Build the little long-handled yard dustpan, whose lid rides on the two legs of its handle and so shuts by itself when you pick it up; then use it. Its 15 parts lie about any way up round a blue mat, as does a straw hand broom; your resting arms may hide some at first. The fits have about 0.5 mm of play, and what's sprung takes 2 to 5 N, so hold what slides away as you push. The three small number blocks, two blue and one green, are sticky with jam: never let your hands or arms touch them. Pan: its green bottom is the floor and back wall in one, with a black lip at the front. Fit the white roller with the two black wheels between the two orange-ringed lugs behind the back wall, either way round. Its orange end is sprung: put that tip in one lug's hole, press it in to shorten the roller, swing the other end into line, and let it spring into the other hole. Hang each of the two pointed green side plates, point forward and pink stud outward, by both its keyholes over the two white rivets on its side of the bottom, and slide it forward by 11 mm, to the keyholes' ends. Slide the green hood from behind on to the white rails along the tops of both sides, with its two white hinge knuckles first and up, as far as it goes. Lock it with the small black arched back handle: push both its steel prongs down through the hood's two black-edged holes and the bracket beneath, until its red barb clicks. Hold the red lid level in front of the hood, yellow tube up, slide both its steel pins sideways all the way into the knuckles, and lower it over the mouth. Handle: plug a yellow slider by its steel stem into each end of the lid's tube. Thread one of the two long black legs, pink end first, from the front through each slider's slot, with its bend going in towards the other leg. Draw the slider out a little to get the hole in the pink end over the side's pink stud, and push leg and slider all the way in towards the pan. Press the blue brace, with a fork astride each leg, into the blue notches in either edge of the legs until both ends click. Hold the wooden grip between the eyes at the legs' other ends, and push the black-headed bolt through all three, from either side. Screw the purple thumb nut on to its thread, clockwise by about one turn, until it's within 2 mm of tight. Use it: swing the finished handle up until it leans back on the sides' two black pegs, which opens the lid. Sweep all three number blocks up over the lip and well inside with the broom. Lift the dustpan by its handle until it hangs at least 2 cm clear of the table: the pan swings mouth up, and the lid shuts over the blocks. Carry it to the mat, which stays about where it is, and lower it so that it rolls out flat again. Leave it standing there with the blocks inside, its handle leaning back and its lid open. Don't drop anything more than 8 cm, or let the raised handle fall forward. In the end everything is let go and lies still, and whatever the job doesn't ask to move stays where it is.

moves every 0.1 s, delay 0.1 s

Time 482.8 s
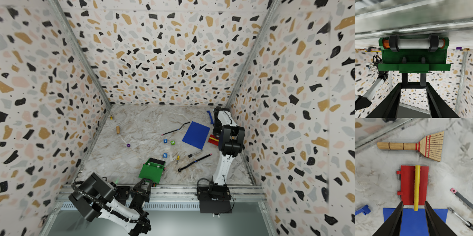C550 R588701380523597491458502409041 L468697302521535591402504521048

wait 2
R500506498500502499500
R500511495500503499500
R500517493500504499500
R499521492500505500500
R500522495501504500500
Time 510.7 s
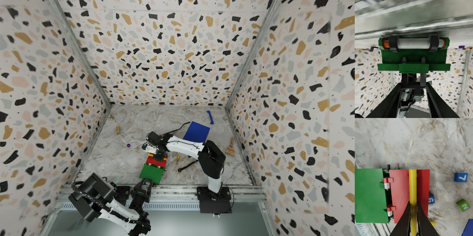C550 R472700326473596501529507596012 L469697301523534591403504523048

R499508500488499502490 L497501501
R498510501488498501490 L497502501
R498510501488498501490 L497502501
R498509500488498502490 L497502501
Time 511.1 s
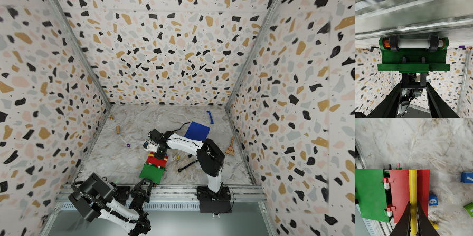C550 R473700326471595491529518594012 L469697301523534591403504523048

R498510500485499503490 L497502501
R498511500482499504490 L497502501
R498513499479498505490 L497502501
R498513499478498505490 L497502501
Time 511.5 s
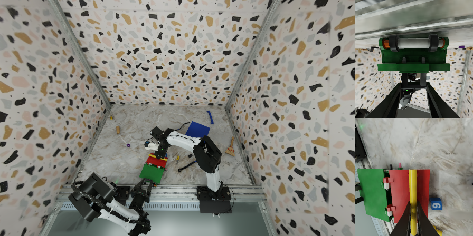C550 R473701326467592478528532591012 L469697301523534591403504523048

R498512498478499505490 L497502501
R499511497478499505490 L497502501
R499508497483499504490 L497502501
R499508497483499504490 L497502501
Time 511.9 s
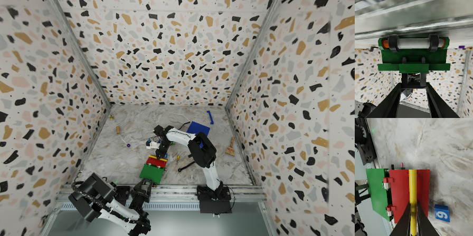C550 R472703326464585462526549583012 L469697301523534591403504523048

R499509497482499504490 L497502501
R499508497484500504490 L497502501
R500506498488500503490 L497501501
R501504499493500502490 L497501501
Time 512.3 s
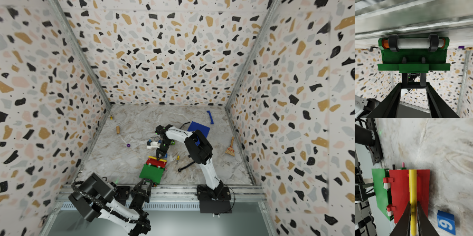C550 R472704326460577449523562575012 L469697301523534591403504523048

R500504499494500501490 L497501501
R501503499495500501490 L497501501
R501504499495500500490 L497501501
R501504499495500500490 L497501501
R501504499495500500490 L497501501
R501504499495500500490 L497501501
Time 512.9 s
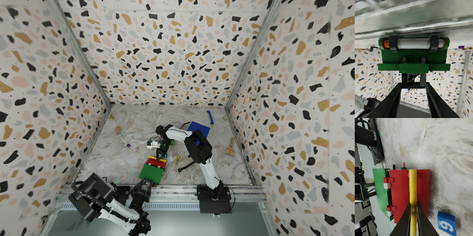C550 R472704326460576448522563575012 L469697301523534591403504523048

R501504499495500500490 L498501501
R501504499495500500490 L498501501
R502504499495500500490
R502502499497500500490
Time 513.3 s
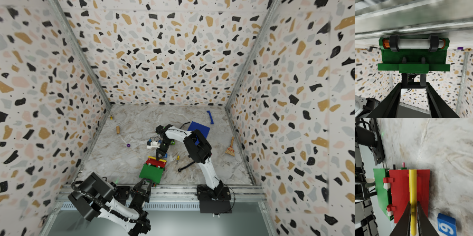C550 R472705326459574446522565573012 L468697301522535591403505522048

R502501499
R502501499
R502501499
R502501499
R502501499
R502501499
R502501499
R502501500
R502501500
R501501500500500500529
R500500500500500500529
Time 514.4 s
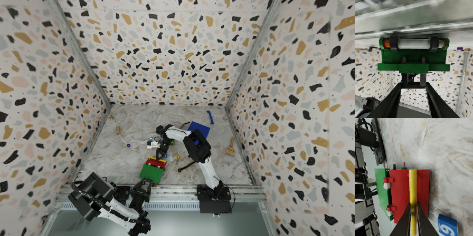C550 R472705326459573445521566572015 L468697302522535591402505522048

R500500500500500500522
hold
R498501499
R497502500
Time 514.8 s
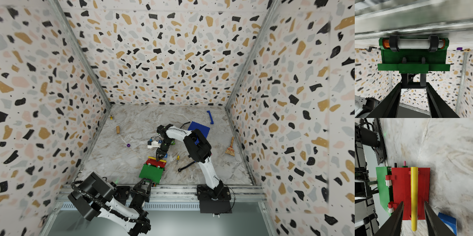C550 R472704326458572444521567571040 L468697302522535591402505521048

R497502500
R497502500
R497502500
R497502500
R498502501
R498502502
R499502502
R499502502
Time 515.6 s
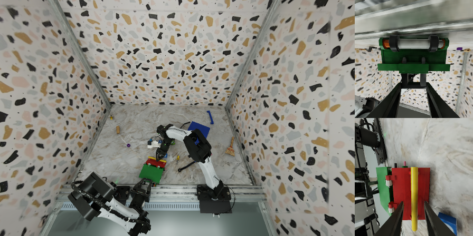C550 R472704326458572445521567571040 L468697302522535591402505521048

R499502502
R502497505
R504493508
R507489510
R510488510
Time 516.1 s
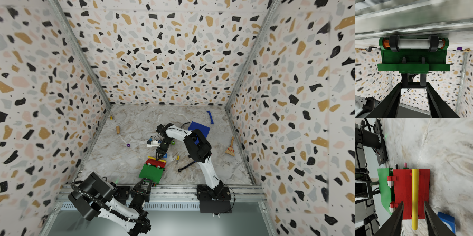C550 R472703327458572445521567572040 L468697302522535591402505521048

R513488510
R513488508
R513488508
R513488507
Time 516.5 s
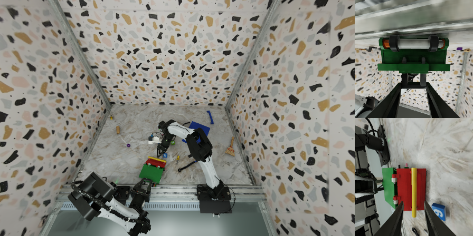C550 R474698331456572446521567572040 L468697302522535591402505521048

R514493502500502493509
R515500497499505489509
R516503493500507485505
R517502491501509483500
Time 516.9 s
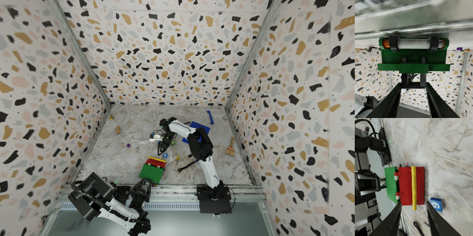C550 R476696333457573446525567570048 L468697302522535591402505521048

R517499492502511482500
R516496492504512483500
R515497492505513483500
R516499493505514482500
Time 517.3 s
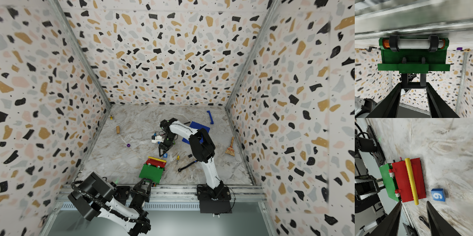C550 R478696331463578449542563566048 L468697302522535591402505521048

R516500496506516481500
R517501497506518481500
R519502498507520481500
R519502500508521482500
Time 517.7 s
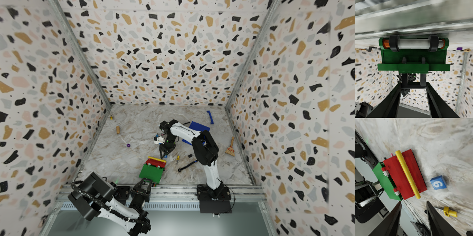C550 R481696329469584455561554559048 L468697302522535591402505521048

R519502502508522482500
R519503504508522483500
R519504505508523484500
R520504506509524484500
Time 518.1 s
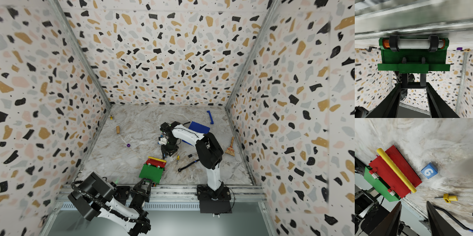C550 R485698329475590463579541546048 L468697302522535591402505521048

R520504507509524485500
R520504508509524485500
R521505509509524486500
R522506510509525486500
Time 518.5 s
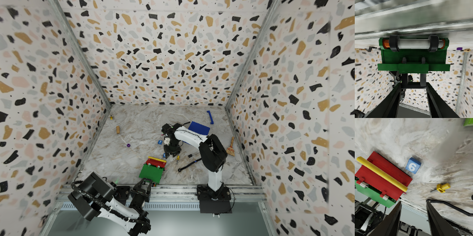C550 R489700330480594471592527527048 L468697302522535591402505521048

R523505510509525486500
R523505512509525487500
R523505512509525488500
R521504512509522489500
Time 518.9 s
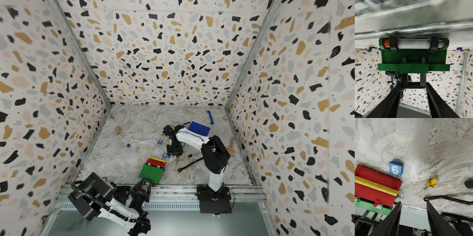C550 R494702332487597478599515507048 L468697302522535591402505521048

R519503512509519490500
R517502512508517492500
R517502510508515492500
R517502510508514493500
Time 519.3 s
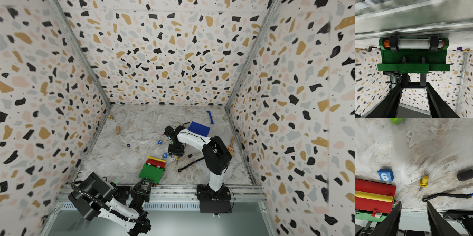C550 R497704334491598482599508490048 L468697302522535591402505521048

R514501509508510494500
R514500509507510494500
R514500509508510494500
R513500508507508495500
